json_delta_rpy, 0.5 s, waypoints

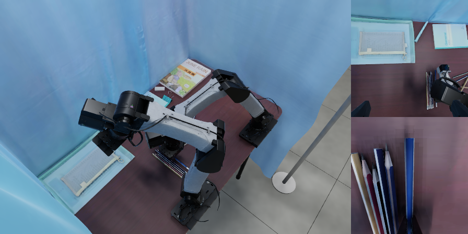R 190 141 17, 0 1 -100, 0 -100 -1, 6. L 250 322 336, 51 -12 -85, 0 -99 14, 94. Camera -185 528 1005, 41 -44 -80, -75 -66 -1

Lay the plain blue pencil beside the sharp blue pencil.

{"right": {"position": {"x": -4.8, "y": 0.3, "z": -1.2}, "rotation": {"roll": -0.2, "pitch": 0.4, "yaw": -0.1}, "grip": 0.00}, "left": {"position": {"x": 0.0, "y": 0.0, "z": -0.2}, "rotation": {"roll": 0.1, "pitch": 0.0, "yaw": 0.1}}}
